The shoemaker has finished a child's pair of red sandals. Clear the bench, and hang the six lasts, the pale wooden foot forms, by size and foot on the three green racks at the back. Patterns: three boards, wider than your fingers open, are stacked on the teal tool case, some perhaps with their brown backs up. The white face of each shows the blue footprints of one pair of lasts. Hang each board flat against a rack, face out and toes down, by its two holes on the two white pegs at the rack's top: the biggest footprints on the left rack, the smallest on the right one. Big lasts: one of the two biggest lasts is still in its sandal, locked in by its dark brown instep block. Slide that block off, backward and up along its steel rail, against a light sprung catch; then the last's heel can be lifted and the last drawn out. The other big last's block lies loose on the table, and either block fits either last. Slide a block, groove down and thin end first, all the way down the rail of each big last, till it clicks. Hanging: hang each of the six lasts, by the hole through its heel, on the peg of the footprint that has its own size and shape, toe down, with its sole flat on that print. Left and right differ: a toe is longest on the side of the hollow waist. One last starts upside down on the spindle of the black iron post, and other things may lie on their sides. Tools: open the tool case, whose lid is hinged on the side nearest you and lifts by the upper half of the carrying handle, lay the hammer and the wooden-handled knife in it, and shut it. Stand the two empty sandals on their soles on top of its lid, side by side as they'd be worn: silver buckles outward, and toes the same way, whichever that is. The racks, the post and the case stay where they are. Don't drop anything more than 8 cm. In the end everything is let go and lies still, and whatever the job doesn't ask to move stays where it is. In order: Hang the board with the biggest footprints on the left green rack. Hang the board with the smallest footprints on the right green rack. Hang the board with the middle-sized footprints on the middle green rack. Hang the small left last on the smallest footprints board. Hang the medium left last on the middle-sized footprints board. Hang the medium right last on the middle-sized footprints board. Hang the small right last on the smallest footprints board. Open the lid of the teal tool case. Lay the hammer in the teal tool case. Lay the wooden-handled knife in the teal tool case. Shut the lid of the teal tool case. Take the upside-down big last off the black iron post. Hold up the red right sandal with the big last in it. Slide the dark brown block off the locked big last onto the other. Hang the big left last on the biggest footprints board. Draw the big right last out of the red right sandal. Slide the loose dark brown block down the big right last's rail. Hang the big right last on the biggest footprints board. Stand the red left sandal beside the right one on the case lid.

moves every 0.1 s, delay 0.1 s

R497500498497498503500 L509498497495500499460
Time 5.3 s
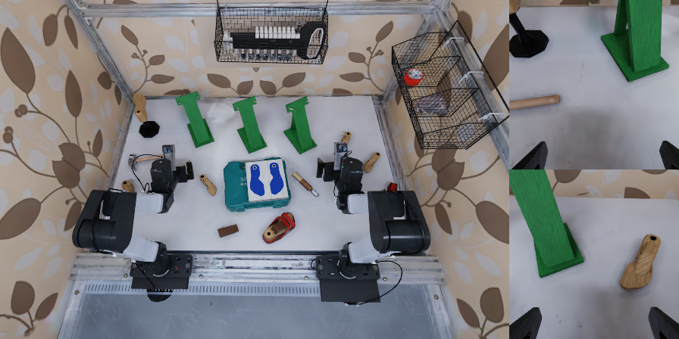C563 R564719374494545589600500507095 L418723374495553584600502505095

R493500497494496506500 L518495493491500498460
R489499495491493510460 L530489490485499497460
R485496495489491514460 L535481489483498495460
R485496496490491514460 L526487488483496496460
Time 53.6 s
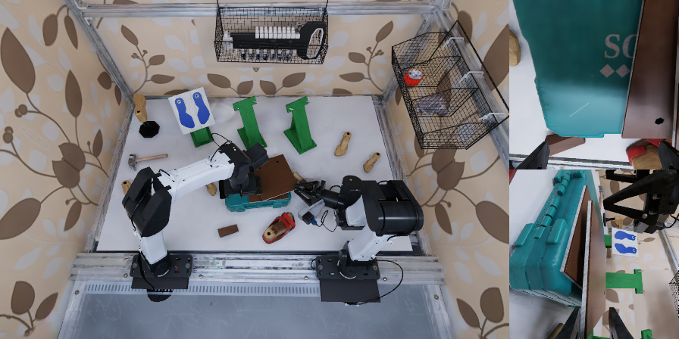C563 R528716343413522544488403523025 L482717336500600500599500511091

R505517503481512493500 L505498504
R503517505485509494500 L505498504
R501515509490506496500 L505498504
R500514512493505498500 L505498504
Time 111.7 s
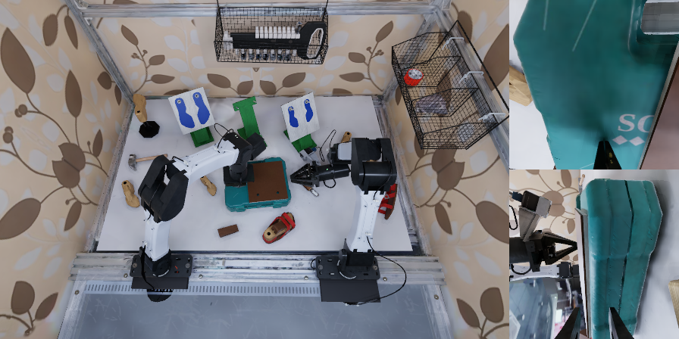C563 R526724355402520490520598503025 L478724348492600497599508510001

L520502508503500494505
L519502508503500494505
L519502508502500494500
L519502508502500493500
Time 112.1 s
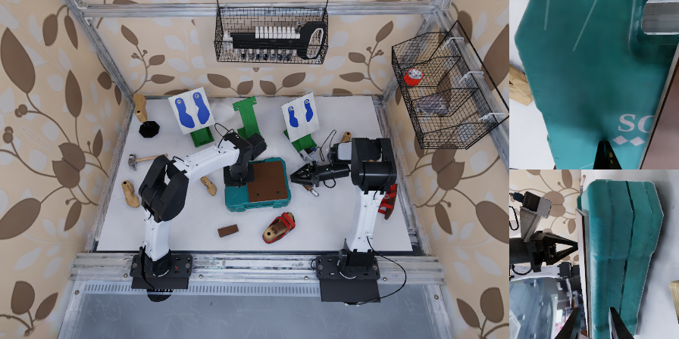C563 R526724355402520490519598503025 L478724348492600497599509510002

L519502508503500493500
L519502507503500493500
L519502507503500493500
L522501509503500492500
L525501510504500491500
L529500511504500490500
L532499513505501488500
L534498514505501487500
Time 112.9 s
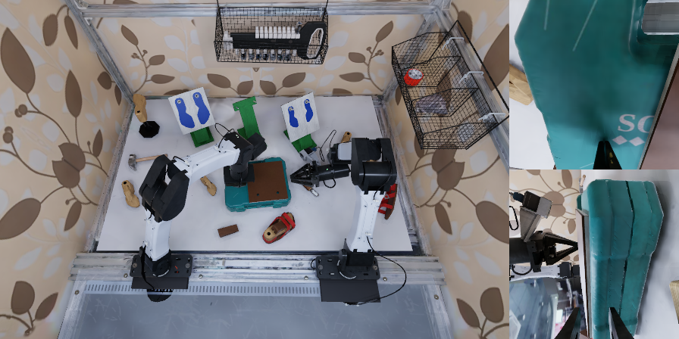C563 R526724355402520490519598503025 L479724348492600497599508510002

L534498515505501487500
L531498514505500488500
L531497515505500488500
L531496515506500488500
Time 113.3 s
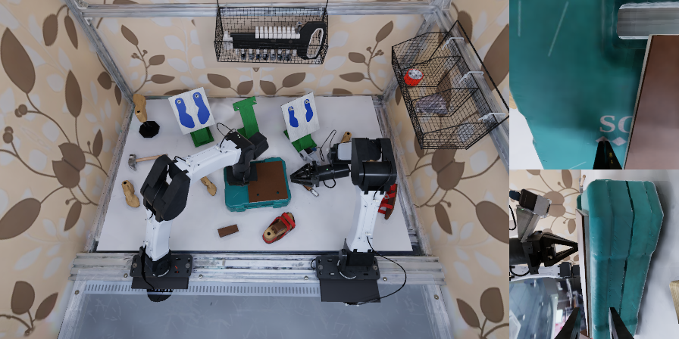C563 R526724355402520490519598503025 L482724349496600498599504510002

L530496514505500489500
L527496513505500490500
L524496512505500491500
L522496511504500492500
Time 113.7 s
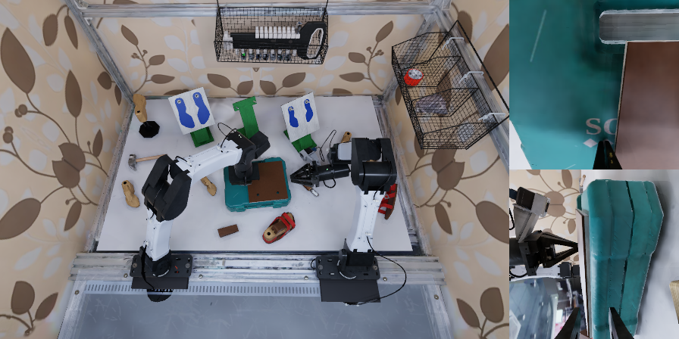C563 R526724355402520490519598503025 L484724350499600499600502510002

L521496511504500492500
L520496510504500492500
L517496509504501493500
L513497507503501494500
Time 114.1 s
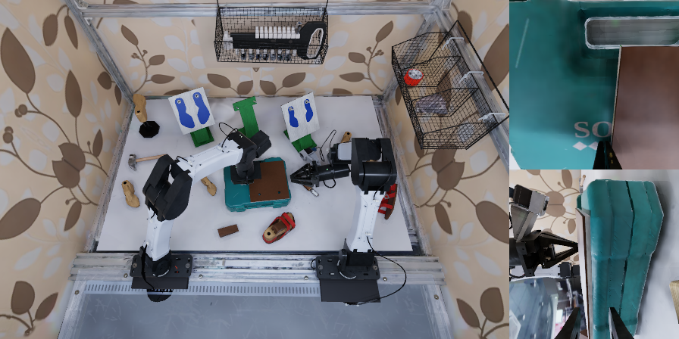C563 R526724355402520490519598503025 L487724351502600501600497510002

L508497505502500496500
L504497503
L500497501
L499497500
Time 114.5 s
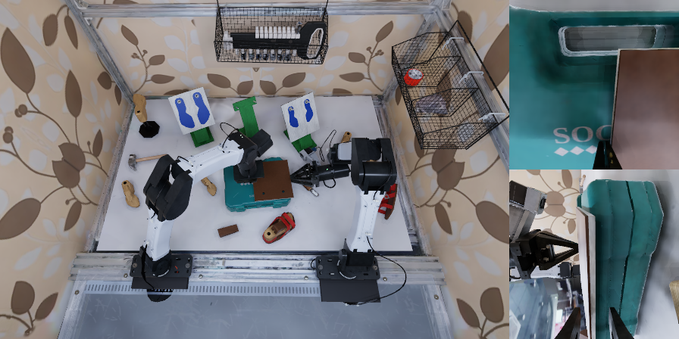C563 R526724355402520490519598503025 L490724352507600502599493509002

L498498500
L498498499
L497498499
L497498499
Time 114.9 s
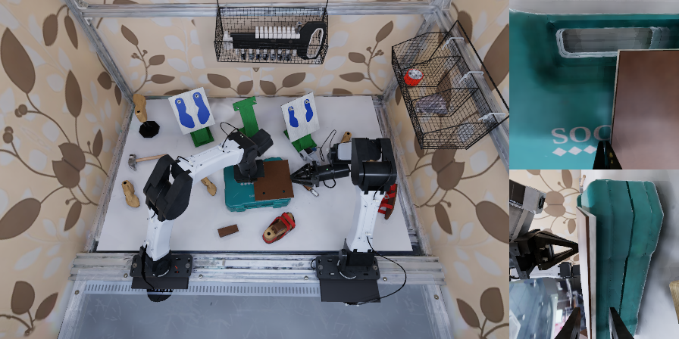C563 R526724355402520490519598503025 L490724352507600502599493509002

L498499499
L498499500
L498499500
L498499500
L498499500
L498499500
L498499500
L498499500
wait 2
R509495502499501499500 L498492498
R518490505499501498500 L496486497
R521489505499501497500 L496476497
R522489505499501496500 L498465498
R504496498499499498500 L490468503503501501500
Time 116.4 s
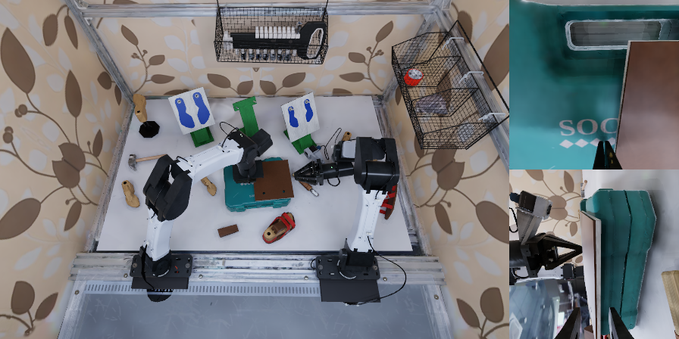C563 R531721357402520494519598501025 L489721351505600501599495509002

R489502494500497500500 L481476506502501504500
R481507495501497500500 L478491502500501507500
R477510496501497500500 L480500500498502507500
R484506502 L492508499498502505500
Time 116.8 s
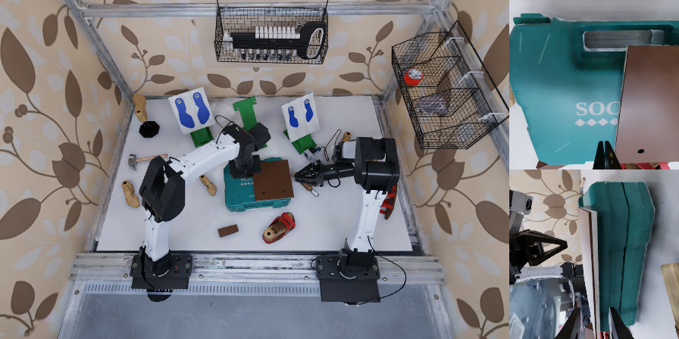C563 R527724353402520490520598499025 L485716352502600502599498510002

R492500507504501501500 L501513498498502503500
R498496509504502501500 L505517499
R499495507503502501500 L506520499
R499494506 L506518500
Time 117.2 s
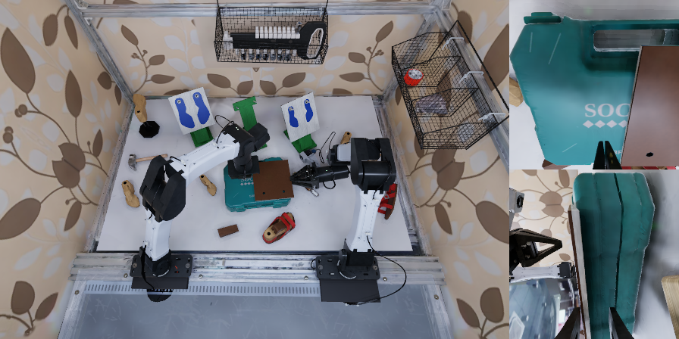C563 R526726354403520490520598500025 L485717352500600501600500509002

R499493505 L508516500
R499493504503500500500 L508515500
R499494503 L509516500
R499495502 L510516501
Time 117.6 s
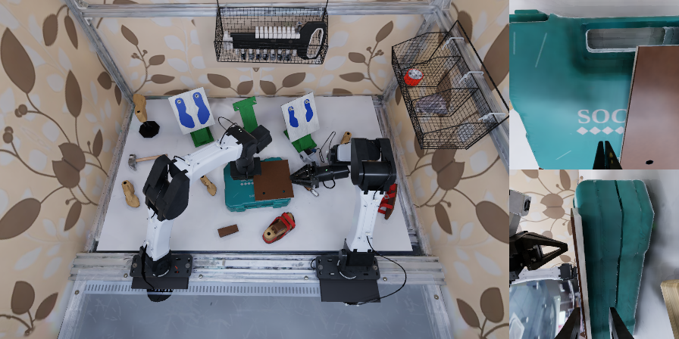C563 R526725355402520491520598500025 L486720352499600500600501508002

R499497501 L511514502500501500500
R499498501 L509511503
L507508503
L505507502
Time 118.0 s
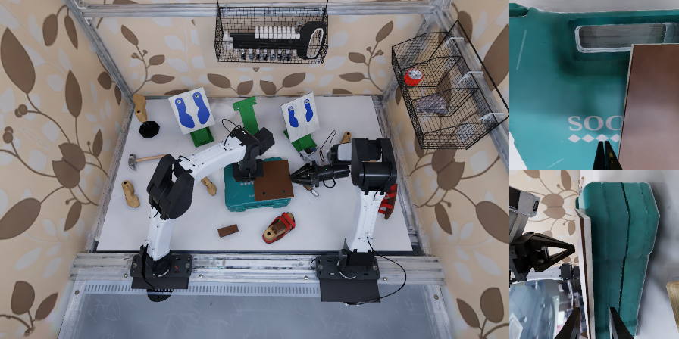C563 R525725355402520491520598501025 L488722352499600500600501508002

L505507502
L504507502
L504507502
L504506501
L503504500
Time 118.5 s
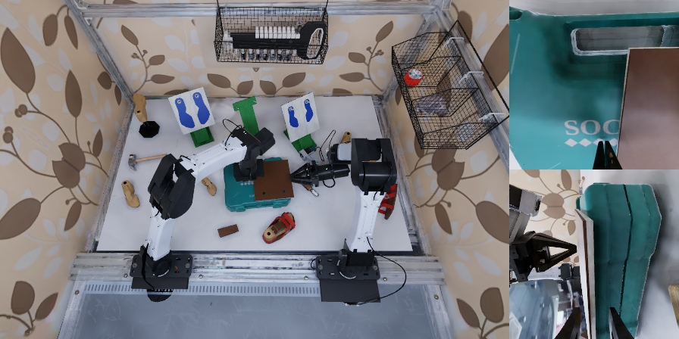C563 R525724355402520491520598502025 L488723352499600500600501508002

L502501500
hold
hold
hold
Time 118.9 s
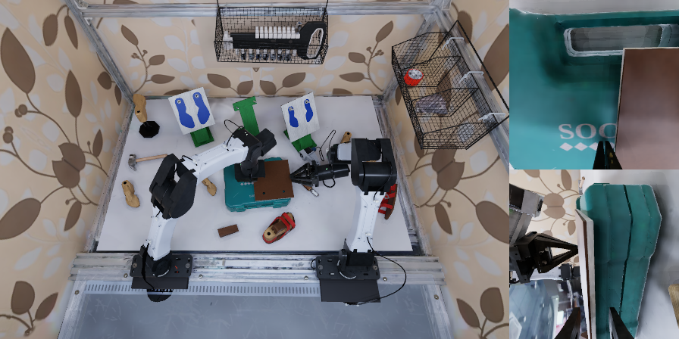C563 R525724355402520491520598502025 L489723352499600500600500507002

L499500500500500500540
L499500500500500500540
L499500500500500500530
L499500500500500500510
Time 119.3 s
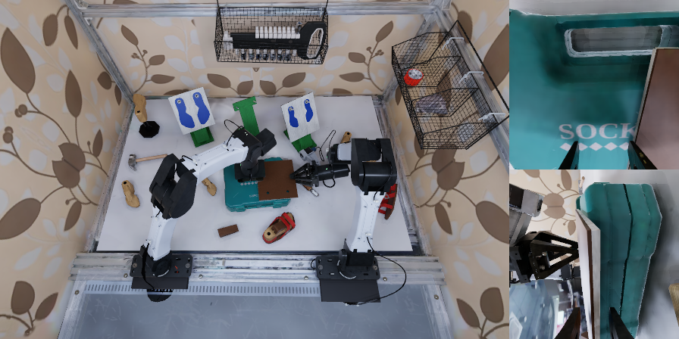C563 R525724355402520491520598501025 L489723352499600500600501507046

L500500500500500499505
hold
hold
hold
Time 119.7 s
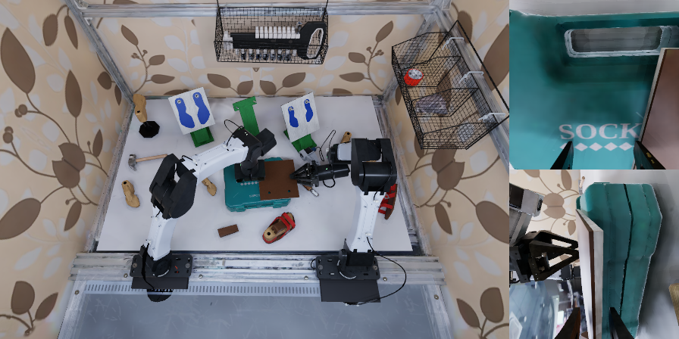C563 R525724355402520491520598501025 L489723353499600501600501507051

hold
hold
L499500498
L499500498
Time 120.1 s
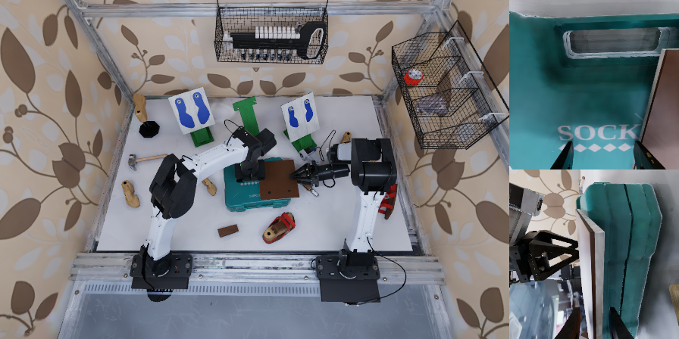C563 R525724355402520491520598501025 L489724353500600501600500507051

L499499498
L499498499
L500498499
L500497500
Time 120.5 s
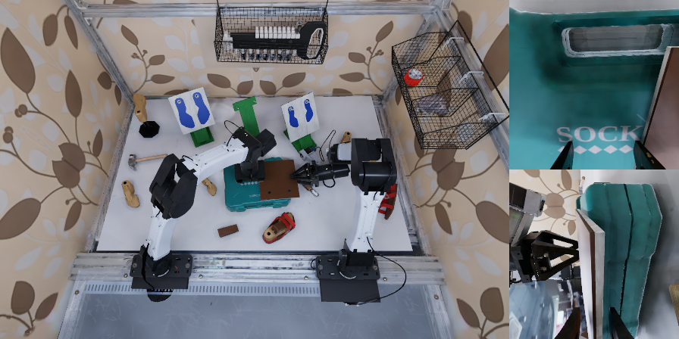C563 R525724355402520491520598502025 L489724352500600500600500507051

L500497500
L499498500
L499498500
L500498500
L500498500
L500498500
L500498500
L500498500
L499498500
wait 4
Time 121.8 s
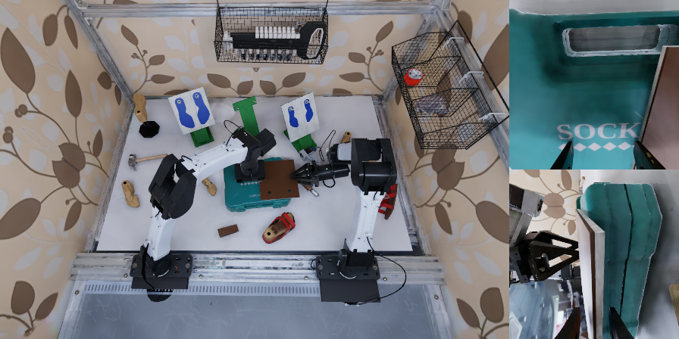C563 R525724355402520491520598502025 L489723352500600500600500507051

hold
R501499500500501500492 L496494500
R502497499500502499492 L491488502
R501491498498502499495 L489483502
R499486496496501500500 L489480504
R499486497496501500500 L491481503
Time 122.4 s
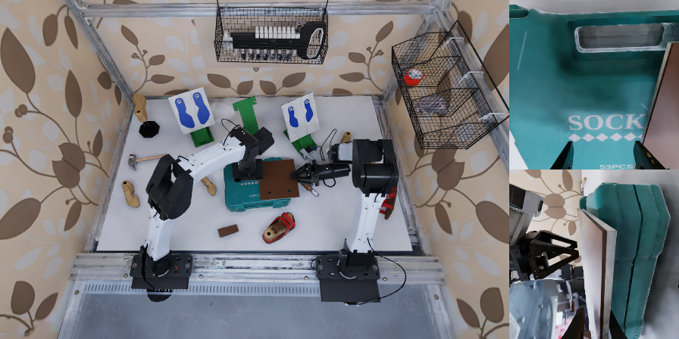C563 R525721355402520492520598503018 L486720352500600500600500508051

R498487497495501500500 L493482503
R498492498496501500500 L498489502
R499496498497501500500 L502496502
R500501498 L505501503
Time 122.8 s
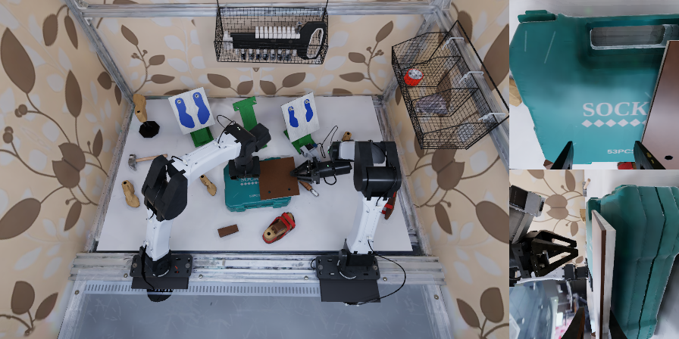C563 R525718355402521492521598502018 L485717352499600500600501508051

R500503498 L507504503
R500503498499500500500 L508506503
R500503499 L508507504
R500503498499500500482 L508507504
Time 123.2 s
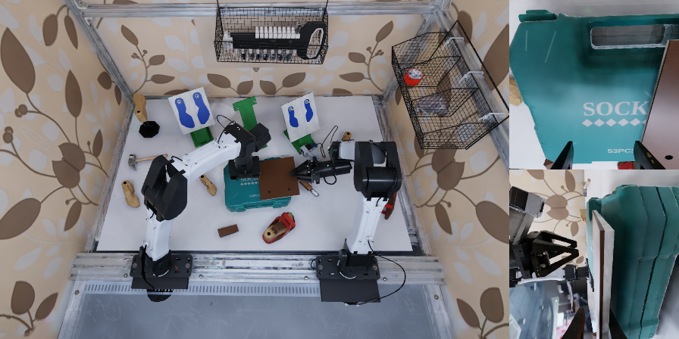C563 R525718355402521492521598502018 L485717352499600500600501507051

R500503498499500500482 L507507504
R500503499499500500495 L507507504
R500503499499500500495 L507507503
R500503499499500500495 L506506503
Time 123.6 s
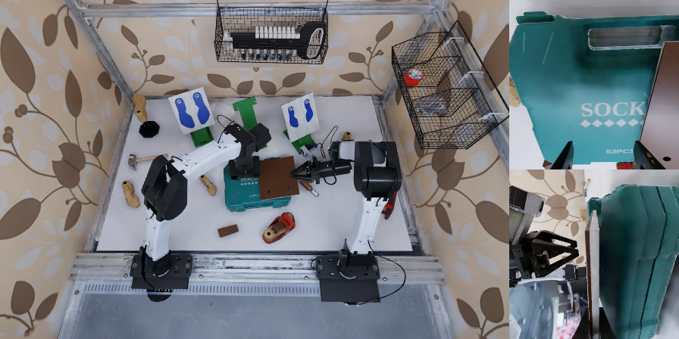C563 R525718355402520492520598502006 L486717352500600501600500507051

R500503499 L504506502
R500503499 L502505502
R500503499 L500503501
R500502499
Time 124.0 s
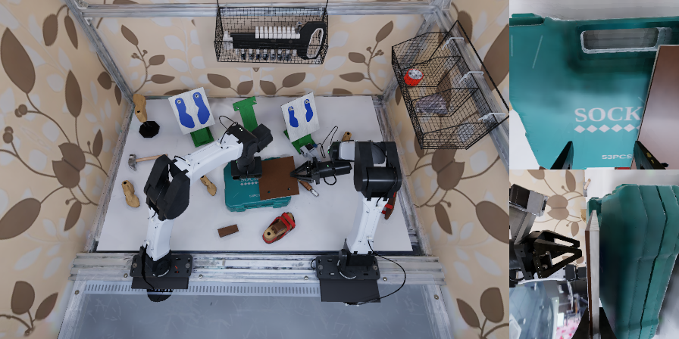C563 R525718355402520493520598502006 L487718353500600500600500507051

R500502499
R500502500
R500502500
R500502500
R500502500
R500502500
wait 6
L499498500503502499500
L498497499507505498500
R504501502501500498495 L495495498513509496500
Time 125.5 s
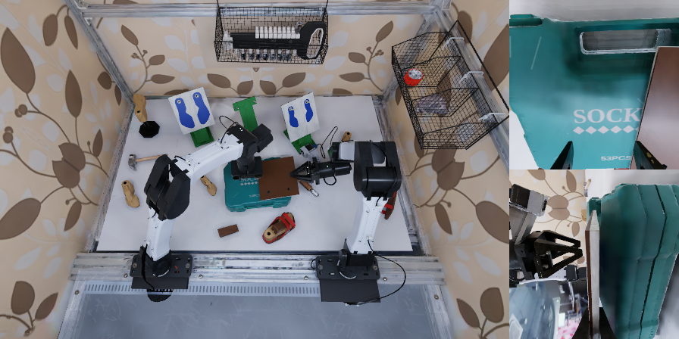C563 R525718355402520493519598501006 L487719353501600501600499507051

R507501505503501497495 L492489498519513494500
R509491505503501497495 L494480501525516491500
R511481504503500497495 L497477506528516490500
R506476502499500497495 L498478508530516490500
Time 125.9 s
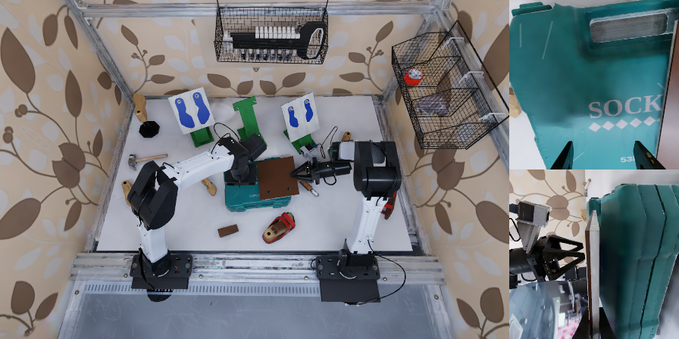C563 R525717355402521492521598501006 L482719348506599515600495495051

R502472499496500497495 L499481508530516490500
R491464498491500497495 L498481507530515490475
R485455501488501497495 L498478508531515490475
R477448505484502497495 L497475508531514490487
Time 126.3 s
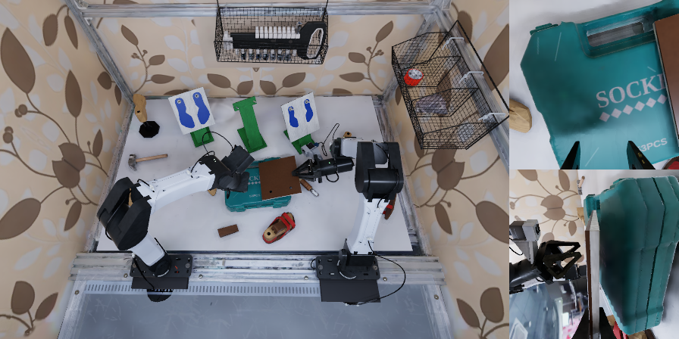C563 R525713355404525489526596492006 L478717347517592535597490479027

R474445506479503497495 L497474508532514489500
R482457506484504498495 L500477509525511492500
R481459508482505498495 L499476508525510492500
R478459508479505497495 L497474508527511491500
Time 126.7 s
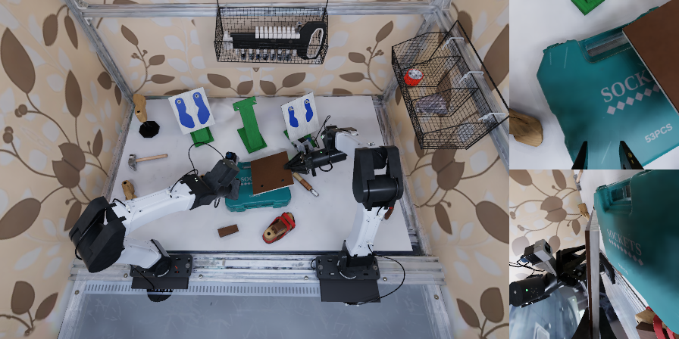C563 R517703355405528485531591473006 L476714346528582551593489466027

R470456512478505497495 L489475502529512490500
R466453513478505497495 L488470502531513490500
R465456514477506497495 L489466505532513489500
R465459516477506497495 L489465505532514489500
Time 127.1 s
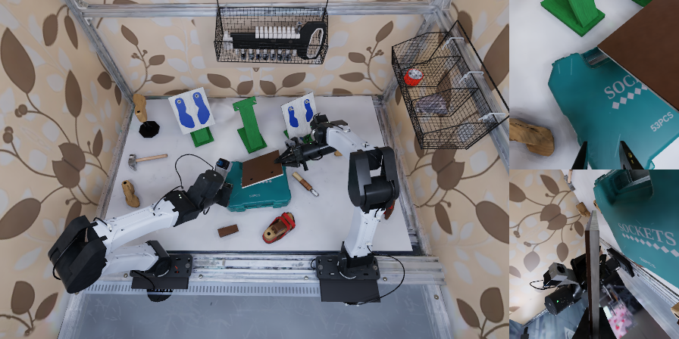C563 R507696358407530479536578449006 L469711344539567563588491454027

R462464518477506497495 L487465504531516489500
R459470519476505497495 L487464503531518490500
R456481518475505497495 L487462502531520491500
R455489517475504496495 L488463500531523492500
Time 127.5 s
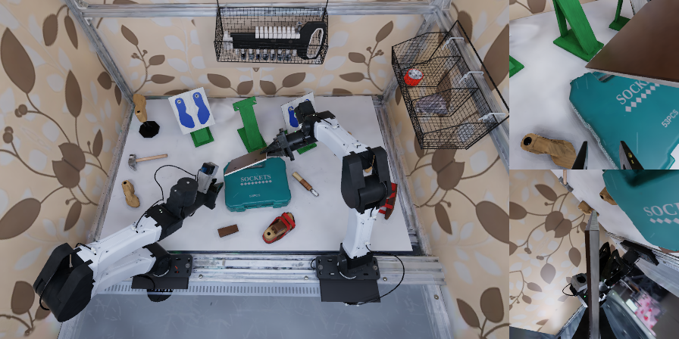C563 R494690362408530475539560430006 L461706345551548572583496444027

R470489512483504499495 L497468498525519494500
R479484511489503500495 L499469497524522496500
R485481510493503502495 L498469496525525496500
R495473502498503502495 L488469502526526497500
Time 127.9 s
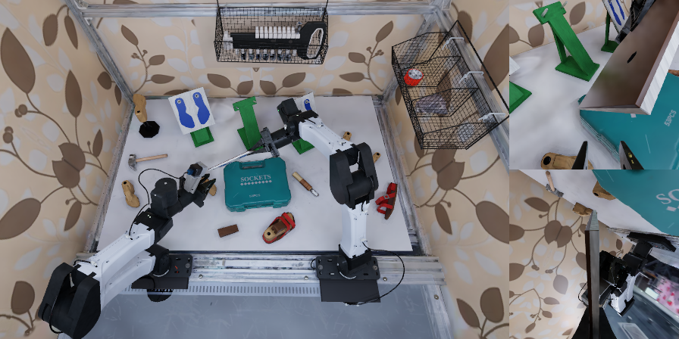C563 R486691363409530472539543419006 L455701348562533571575502434027

R506468494501503502495 L489470501527529498500
R518460485504504502495 L497468501527533500500
R527451481506505502495 L501461503529535500500
R524452484507504503495 L505459502528529501500
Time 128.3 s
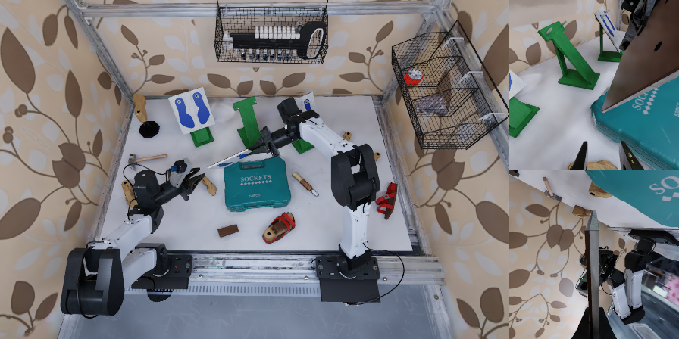C563 R488688360409533474538538416006 L448699353576523561561507421027

R520460497506504503495 L506463505527528501500
R515472506503504503495 L506469508525528502500
R503482513499503503495 L507475511522523502500
R494483519500503504495 L510480507519518501500
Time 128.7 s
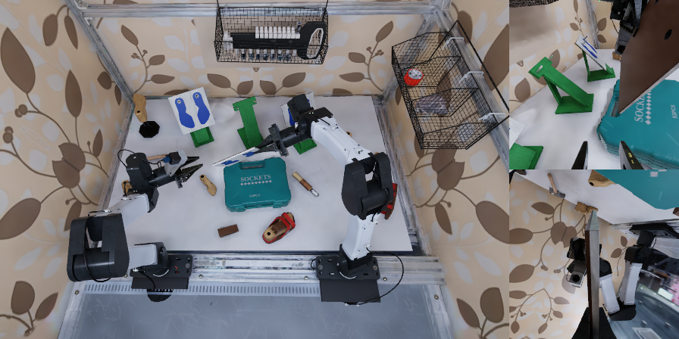C563 R493682359408534478535537414006 L449691360588514545542521412027

R488485520499502505495 L513486498515514501500
R489488519499502506495 L511488499513510500500
R491486514501501506495 L509488498511508500500
R490482510503500506495 L509489499510506500500
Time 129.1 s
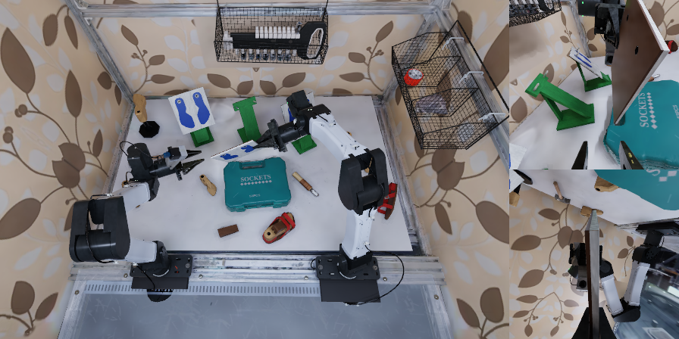C563 R491684365408533479532531410006 L451690361592511538534527410027

R489479508504499507495 L510490499509504501500
R489478508504499507495 L512490500508504501500
R489480508504499507495 L511492501507502500500
R490481508504499507495 L510492503507501500500
